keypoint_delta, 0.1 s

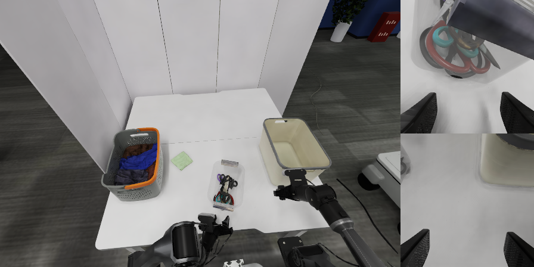R 351 726 342, -2 88 48, 100 0 4, 69. L 77 902 290, 46 46 76, 86 -46 -25, 62. Camera 936, -2 73 69, 100 3 0

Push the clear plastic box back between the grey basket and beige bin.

R500501501497498502506498502 L501500500504497499496501501
